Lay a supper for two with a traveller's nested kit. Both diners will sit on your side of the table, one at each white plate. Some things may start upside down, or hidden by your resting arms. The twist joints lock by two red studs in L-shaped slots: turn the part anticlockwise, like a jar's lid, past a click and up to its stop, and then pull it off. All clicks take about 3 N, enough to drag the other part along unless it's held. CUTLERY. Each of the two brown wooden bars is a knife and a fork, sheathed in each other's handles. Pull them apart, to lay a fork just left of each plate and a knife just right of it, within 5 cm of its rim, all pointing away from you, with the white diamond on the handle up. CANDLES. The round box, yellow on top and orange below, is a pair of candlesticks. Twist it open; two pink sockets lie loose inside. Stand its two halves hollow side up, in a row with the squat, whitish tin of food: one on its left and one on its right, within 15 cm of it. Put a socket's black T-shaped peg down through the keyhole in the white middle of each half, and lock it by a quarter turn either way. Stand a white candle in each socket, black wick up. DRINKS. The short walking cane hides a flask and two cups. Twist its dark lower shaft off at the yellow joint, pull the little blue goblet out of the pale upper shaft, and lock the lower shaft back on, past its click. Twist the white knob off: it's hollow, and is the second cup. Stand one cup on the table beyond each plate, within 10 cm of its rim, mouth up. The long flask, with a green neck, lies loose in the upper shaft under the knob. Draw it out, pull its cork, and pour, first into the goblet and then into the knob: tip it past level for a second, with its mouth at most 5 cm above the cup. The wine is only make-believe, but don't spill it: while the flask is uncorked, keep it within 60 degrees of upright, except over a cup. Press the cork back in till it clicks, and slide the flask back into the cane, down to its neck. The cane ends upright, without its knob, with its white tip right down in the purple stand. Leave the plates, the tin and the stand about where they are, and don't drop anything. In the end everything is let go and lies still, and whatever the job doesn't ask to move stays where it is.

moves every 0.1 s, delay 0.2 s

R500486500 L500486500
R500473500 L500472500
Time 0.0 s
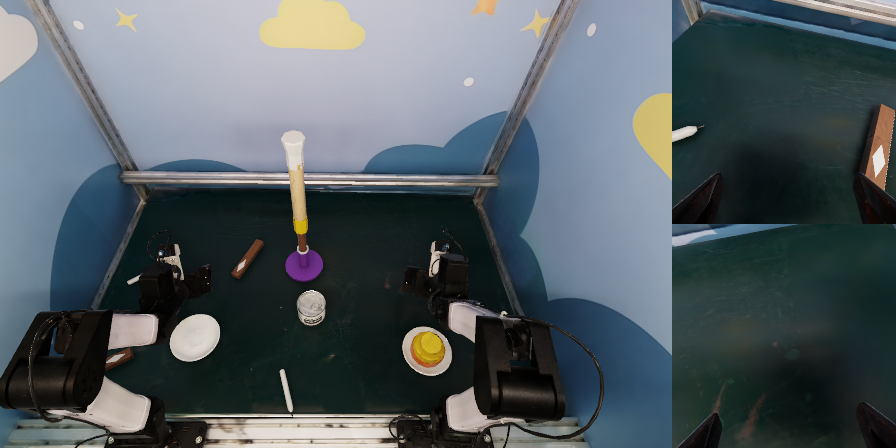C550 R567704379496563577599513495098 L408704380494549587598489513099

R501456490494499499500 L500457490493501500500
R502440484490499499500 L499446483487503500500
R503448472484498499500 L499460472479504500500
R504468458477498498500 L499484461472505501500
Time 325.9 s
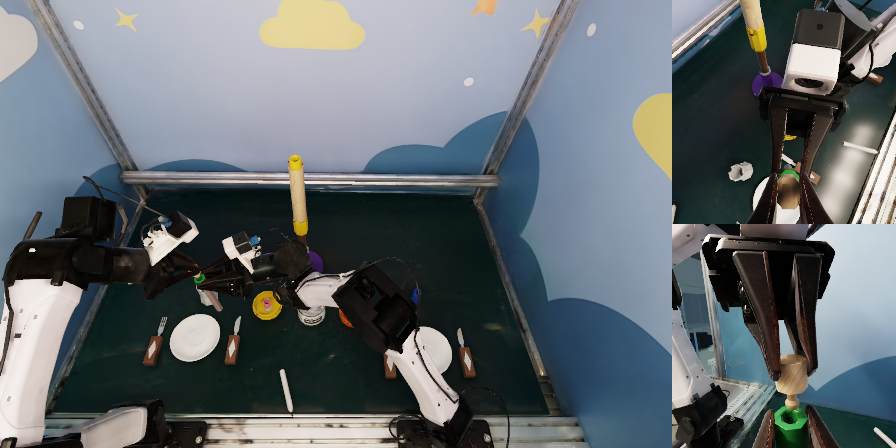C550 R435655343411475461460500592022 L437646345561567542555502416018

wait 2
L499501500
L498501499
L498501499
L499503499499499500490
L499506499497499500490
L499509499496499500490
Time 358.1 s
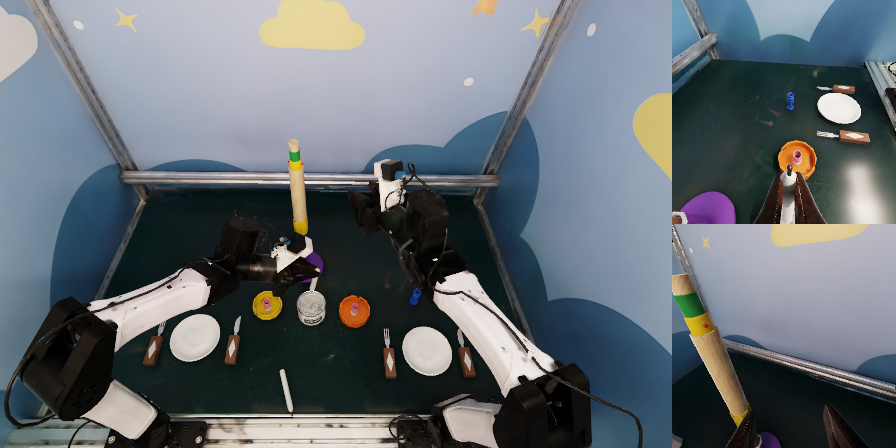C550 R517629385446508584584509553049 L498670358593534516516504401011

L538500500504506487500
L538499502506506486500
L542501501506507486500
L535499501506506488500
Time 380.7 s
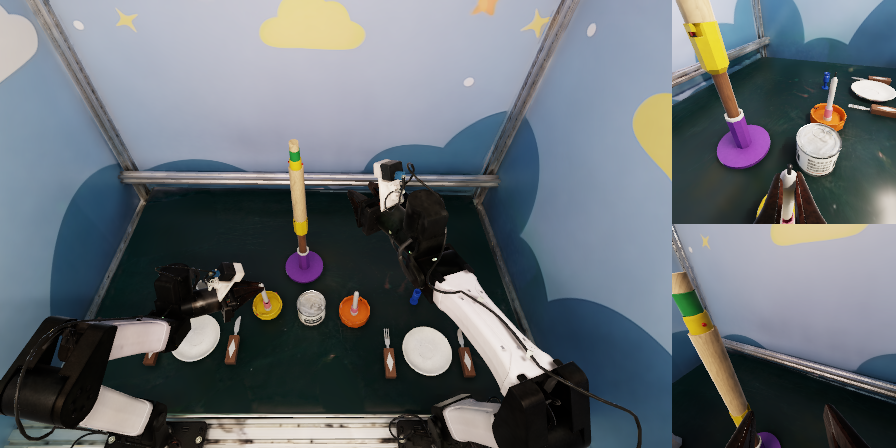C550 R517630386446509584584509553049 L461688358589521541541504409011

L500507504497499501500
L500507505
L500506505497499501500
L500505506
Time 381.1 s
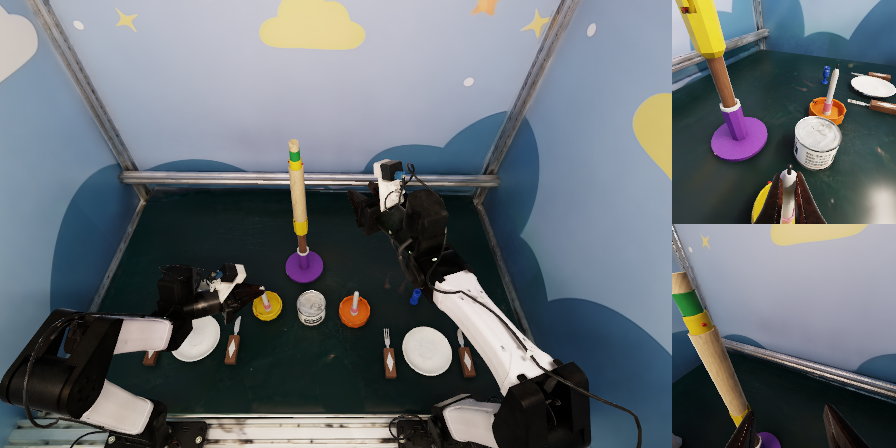C550 R517630386446509584584509553049 L461691358588523541541501409011

L500503506
L500502506
L500501505
L500500505
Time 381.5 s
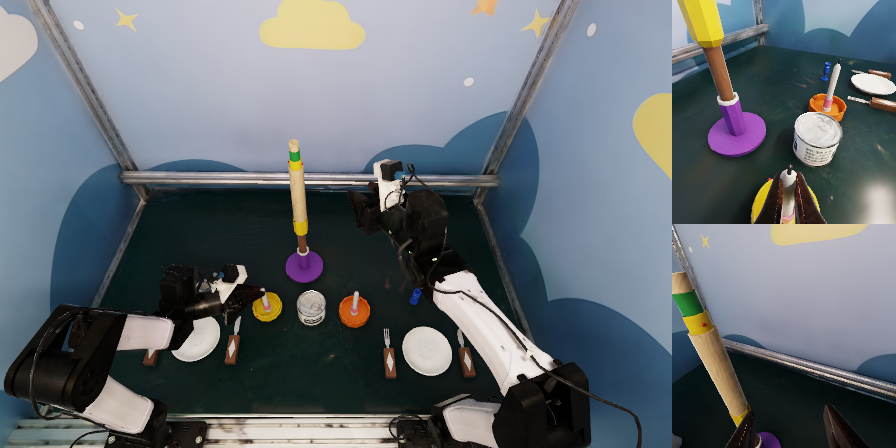C550 R517630386446509584584509553049 L461692358588524540541500409011

L500500505
L500500505
L500500505
L500500504
L500500503
L500501502
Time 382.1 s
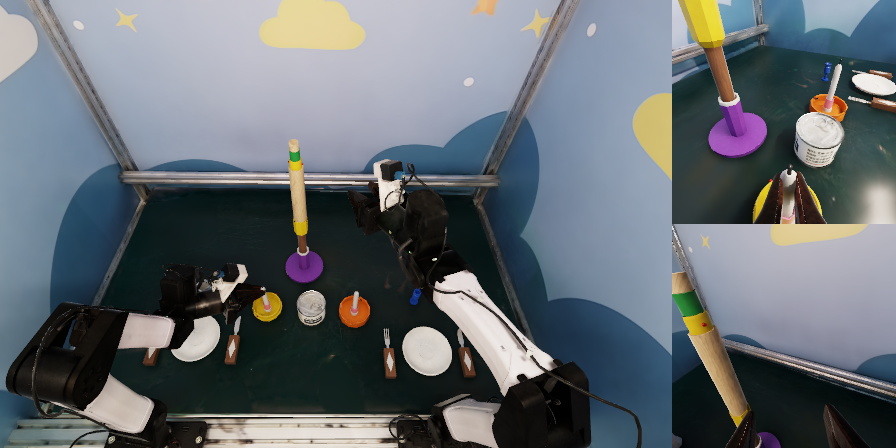C550 R517630386446509584584509553049 L462692359588524540541500409011

hold
hold
hold
hold
hold
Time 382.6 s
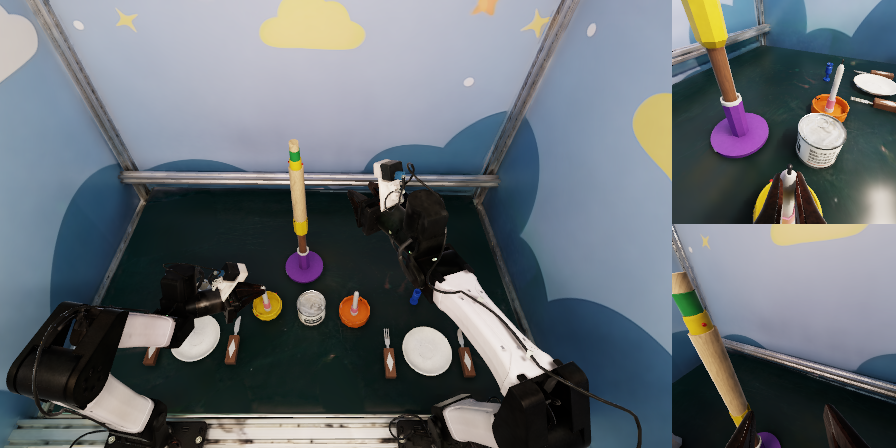C550 R517630386446509584584509553049 L461692359588524541542500409011

hold
hold
L499500500499500500525
L499500500499500500525
L500500499499501500515
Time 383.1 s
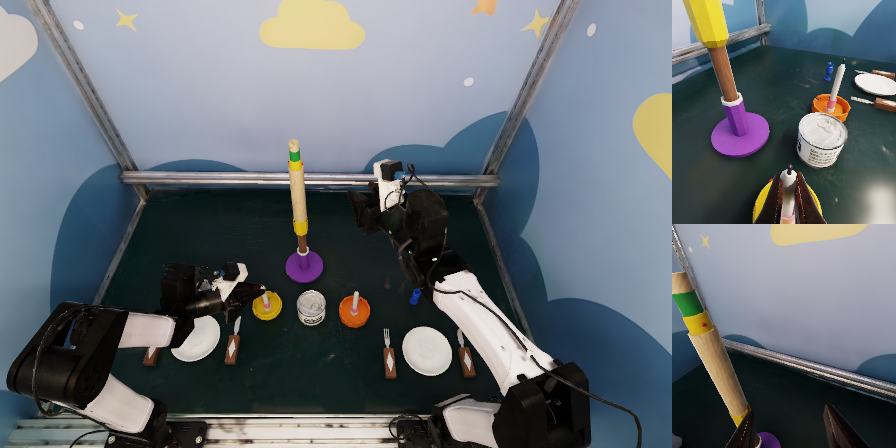C550 R517630386446509584584509553049 L461693359588524541543500410020

hold
L501498499
L501498499
R505502497498501499500 L496497497
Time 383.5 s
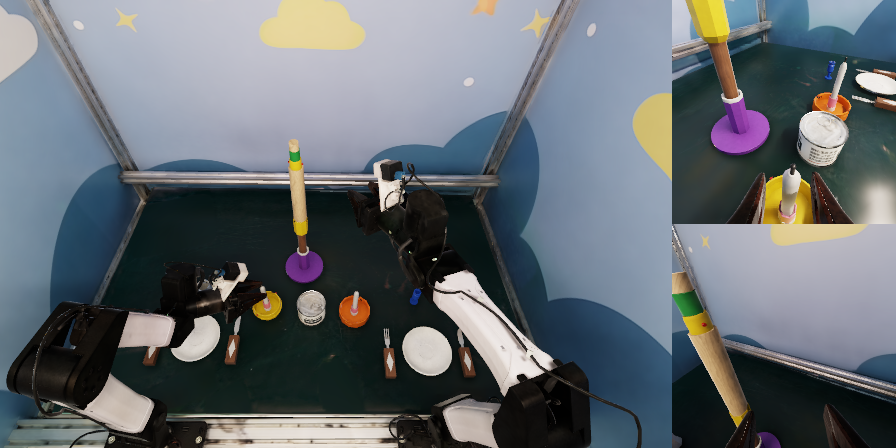C550 R517630386446509584584509553049 L461693359588525541543499410036

R510505493496502498500 L492496495
R518512488490504496500 L479495488498500500500
R526517482486506494500 L470494480496500500500
R525516482487506495500 L472495477495501500500
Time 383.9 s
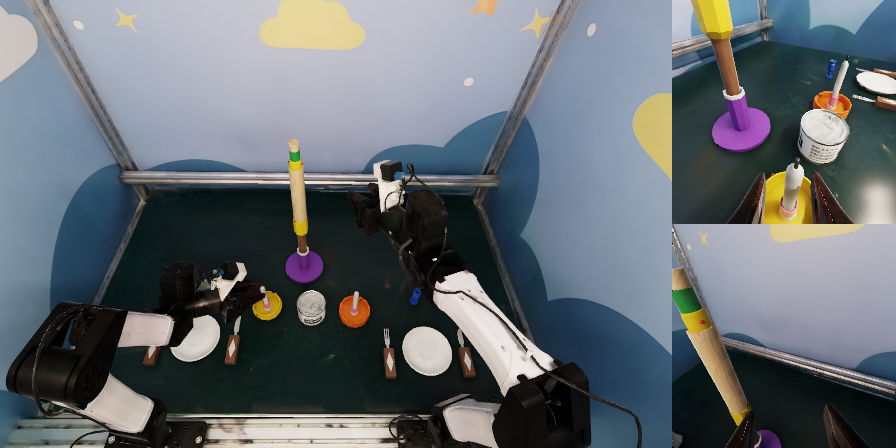C550 R518631385447512584585510552049 L459693360587526542544497410036

R525519481485507494500 L475501473489497502500
R526522481484507493500 L478505472482494504500
R528525480482507493500 L476503474480489507500
R530522478482508493500 L473503479480486509500
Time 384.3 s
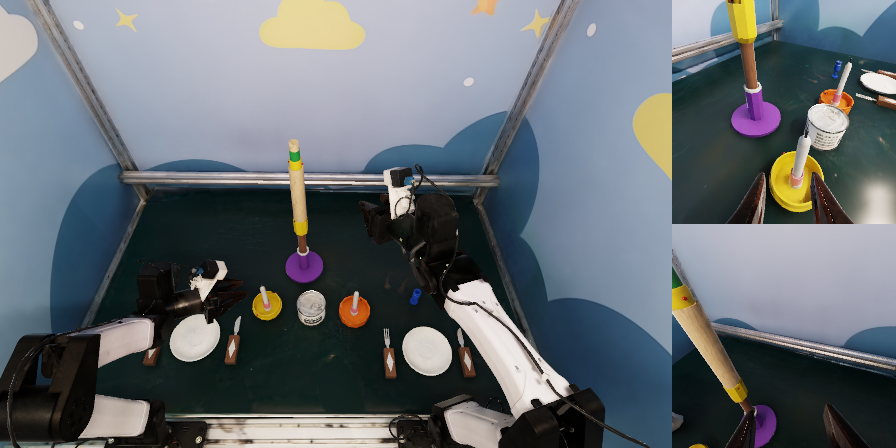C550 R525636380452526584588512546049 L449689356584529546550495413036

R532517475482508493500 L471500485480482511500
R533514472482508493500 L468498487480480512500
R535512471483508493500 L467494488480479512500
R535513470483508493500 L466491488481478512500
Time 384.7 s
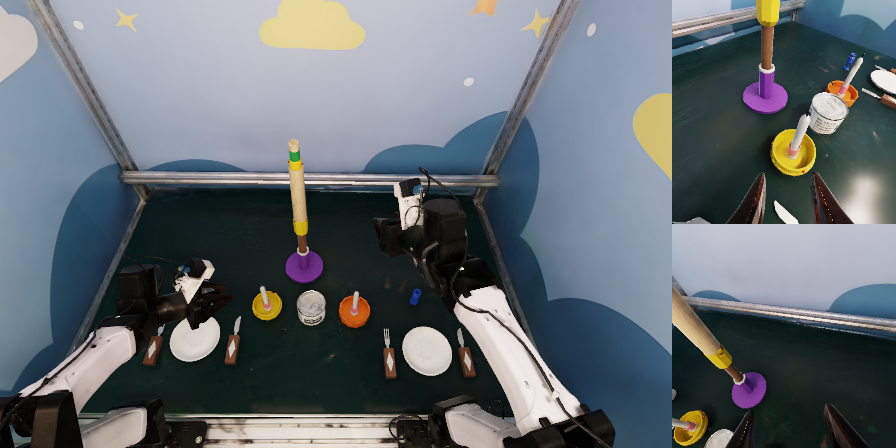C550 R534643374461543581592514537049 L441684353573543554563489423036

R534514470483508493500 L465491488481477511500
R533514470482508493500 L465491487481476511500
R533514470482507493500 L464490487481476511500
R533513469483507493500 L464488487481476511500
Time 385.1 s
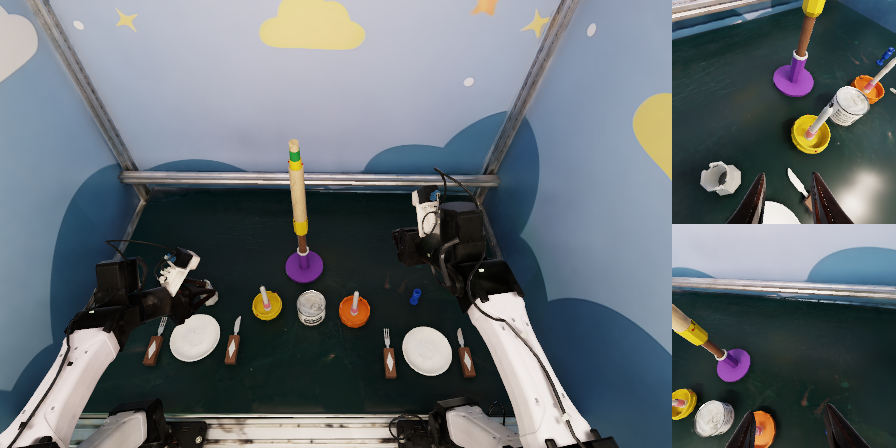C550 R543647369470556577595514527049 L432678352557555560577488437036

R533513470483507493500 L465486487482476510500
R532513470483507493500 L465486488483476510500
R531511472484507493500 L467485490483476509500
R531511474485506493500 L468484492484477508500
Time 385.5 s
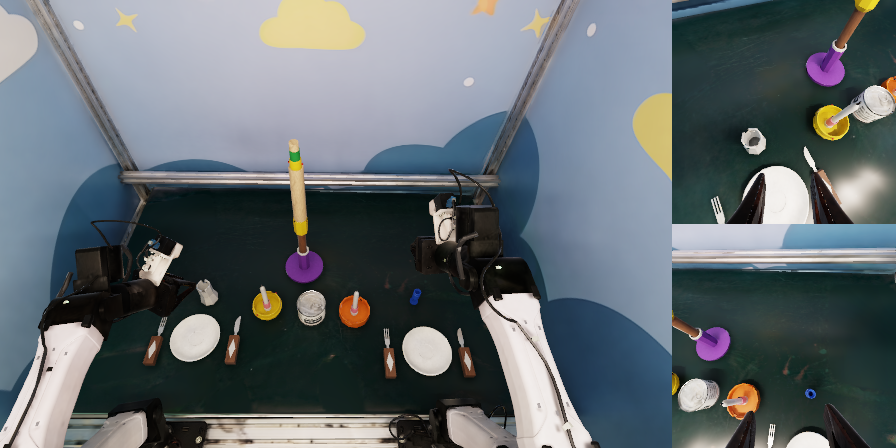C550 R555651361481570569598511515049 L422670351535570563591491459036

R521510480488504494500 L476491492488483505500
R520511481487504495500 L478493491489483505500
R518511481487503495500 L478495490489484505500
R520509482488504495500 L478491493490484505500
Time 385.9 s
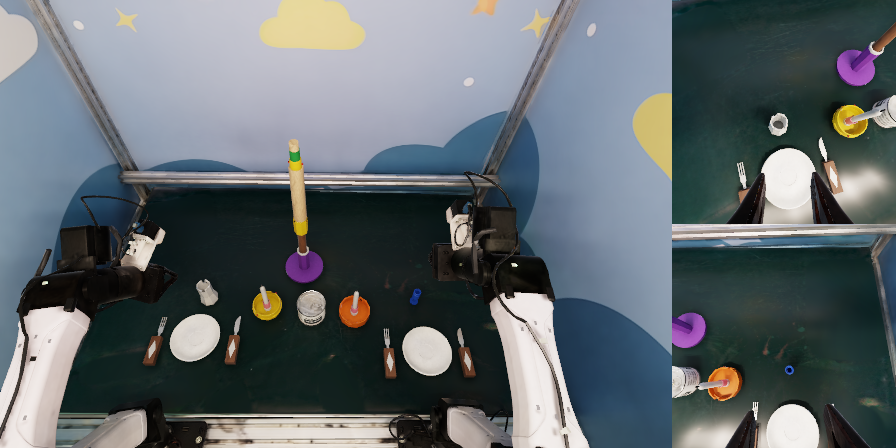C550 R562653357489577563599507508049 L414664350520578559597494476036

R517509482489503496500 L480491494491486505500
R514508483490502497500 L483495492492487504500
R512507484491502497500 L485497492492488504500
R510505486491502498500 L486498492493490504500
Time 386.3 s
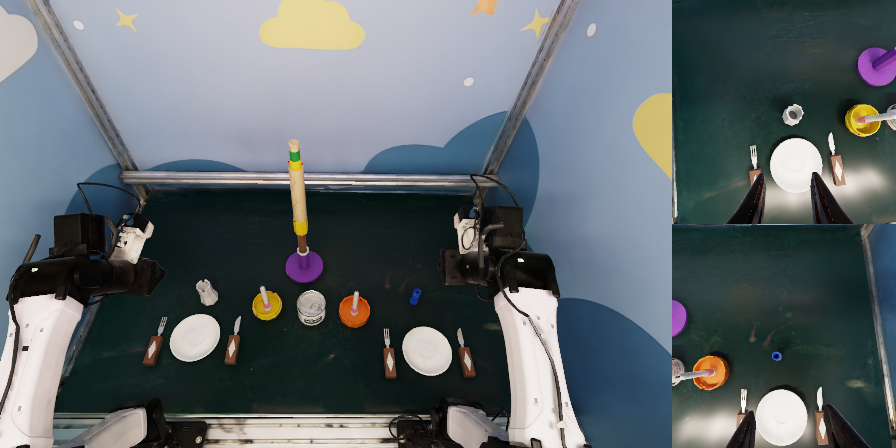C550 R567655354494582557600504504049 L410660350510582556599497486036

R509504487492502498500 L487497493494491503500
R506503489493501498500 L491499494495493502500
R506503490494501498500 L492498496497494502500
R506502490495501499500 L492497498498494502500
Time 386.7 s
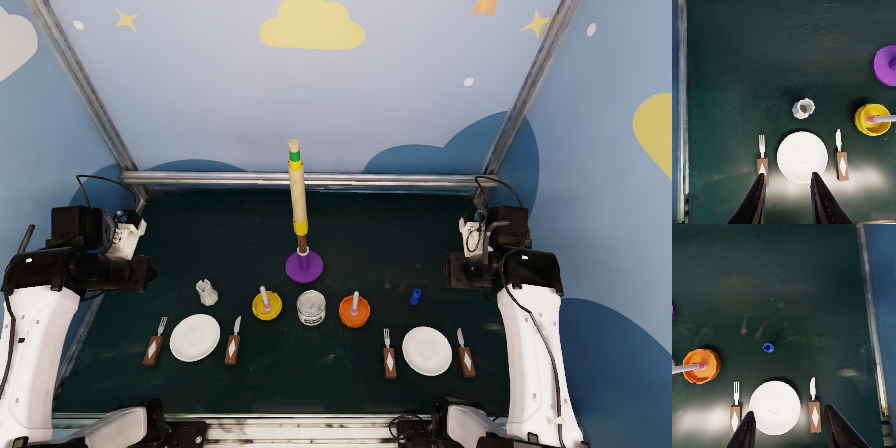C550 R570657352498585553600502501049 L407659349503586551600499495036

R506502491495501499500 L493496499498495501500
R504501492496500499500 L495497499499495501500
R502501493496500500500 L496499498499496501500
R501500493496500500500 L496501497499497501500
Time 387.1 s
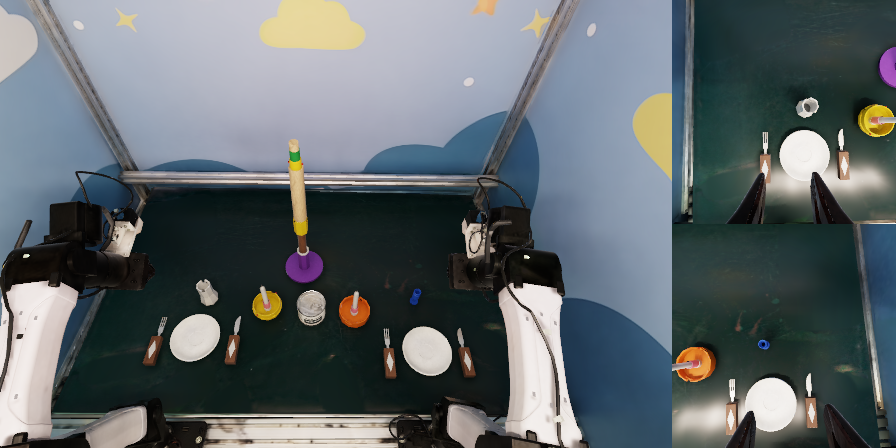C550 R572657351499586551600501500049 L406657349501586551600500497036

R501500493496500500500 L497501497
R501500493496500500500 L497501498
R501501494497500500500 L498500498
R501502495 L498500498
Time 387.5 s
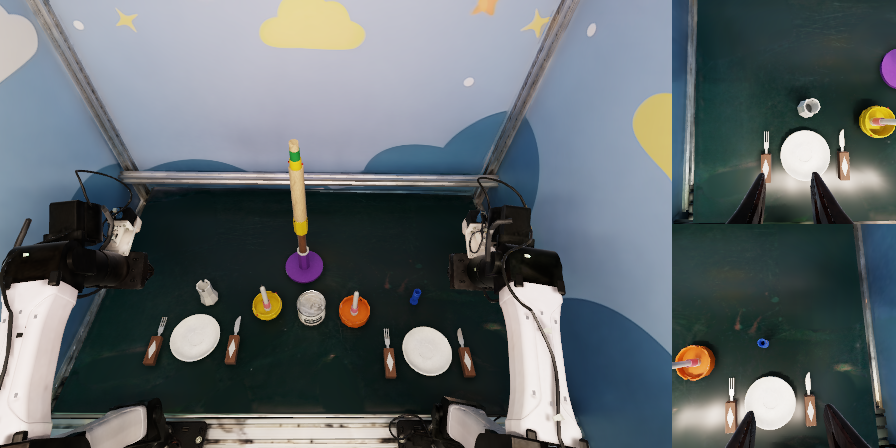C550 R572657351499586551600501500049 L405657349500586550600500498036

R500501497
hold
hold
hold
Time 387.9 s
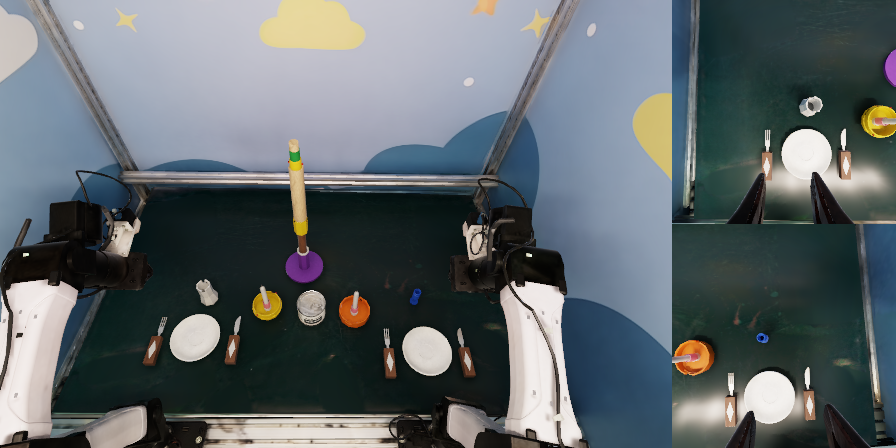C550 R572657349499588548600501500049 L405658349499587550600501500036

hold
hold
hold
hold
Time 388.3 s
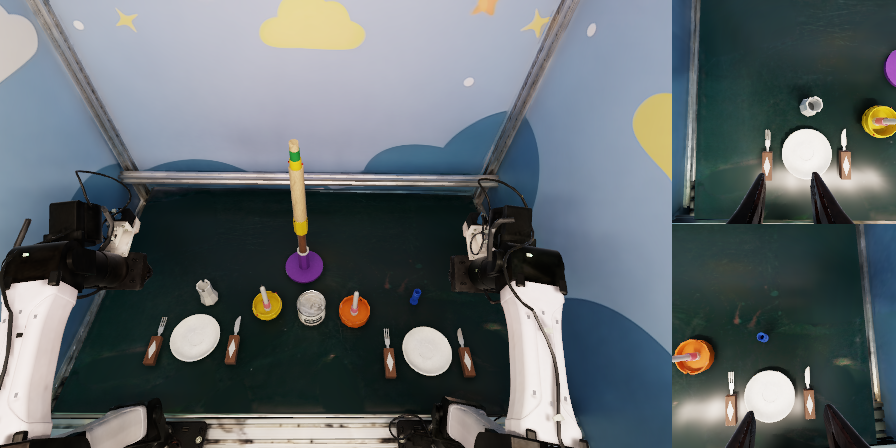C550 R572657349499588548600501500049 L405658349499587550600501500036

hold
hold
hold
hold
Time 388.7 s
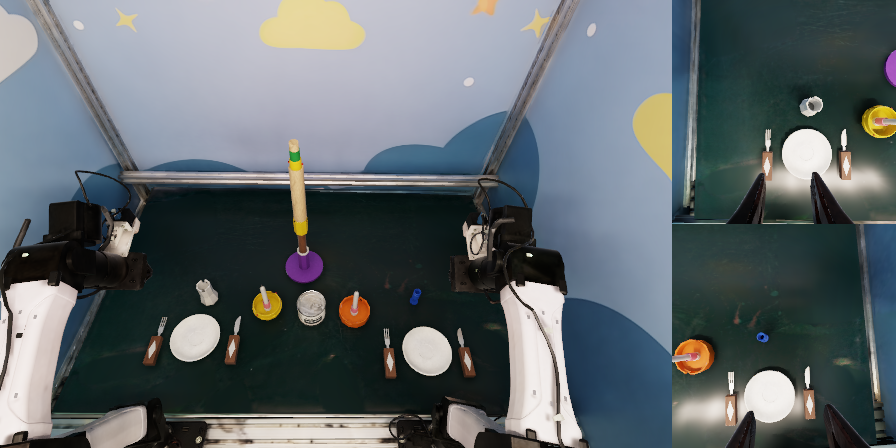C550 R572657349499588548600501500049 L405658349499587550600501500036

hold
hold
hold
hold
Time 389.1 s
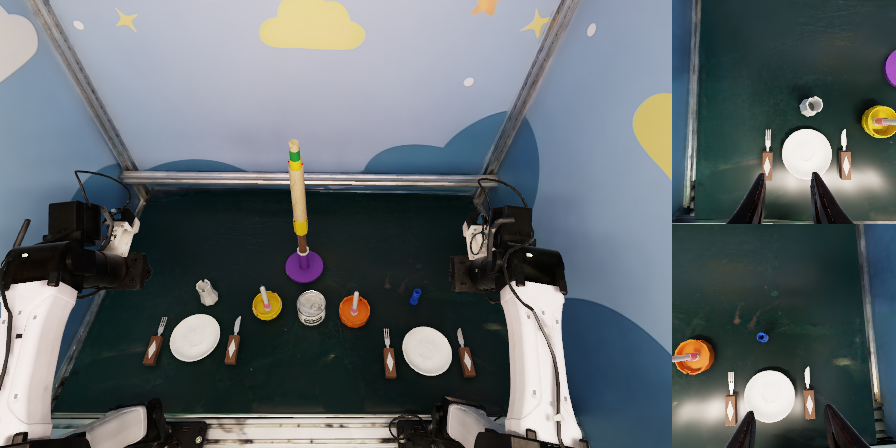C550 R572657349499588548600501500049 L405658349499587550600501500036

done
